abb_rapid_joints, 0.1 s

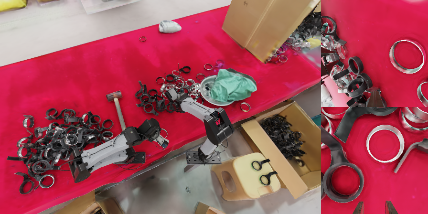R joints 34 93 61 -41 20 47, 316 -86 83, 42 -13 -90, -27 -96 1, 27. L joints -58 42 30 -37 -7 83, 143 42 124, 45 -49 -75, -50 55 -66, 0. Camera -173 36 978, 48 0 -88, -1 -100 0
T_ROB_R: MoveAbsJ [34.1,93.3,60.9,-40.6,20.1,46.8], vmax, fine, tool0;
T_ROB_R: g_MoveTo 26.6;
T_ROB_L: MoveAbsJ [-58.0,42.0,30.0,-36.7,-7.0,82.6], vmax, fine, tool0;
T_ROB_L: g_MoveTo 0.0;

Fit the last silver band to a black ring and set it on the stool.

T_ROB_R: MoveAbsJ [35.2,95.7,61.5,-37.2,20.4,44.8], vmax, fine, tool0;
T_ROB_R: g_MoveTo 26.0;
